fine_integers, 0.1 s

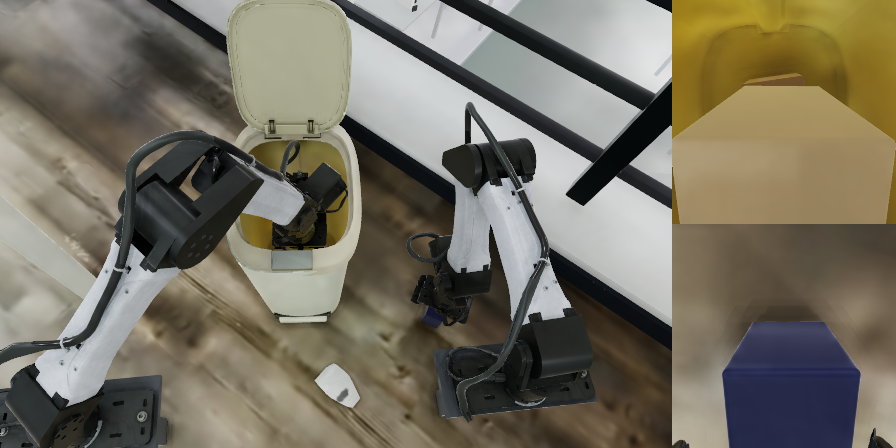R 215 -308 54, 12 -8 -99, -48 -88 1, 77. L 328 -11 210, 22 -6 -97, -8 -100 4, 51. Camera -75 1 1088, 44 -9 -89, -10 -99 5
21475,-30834,5372,29939,-7678,2043,7724,32829,-1051,21029,30713,-1185,3468,5128

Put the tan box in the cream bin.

21388,-30912,4763,29909,-7800,1985,7672,32668,-65,18943,30797,-1322,3056,4023
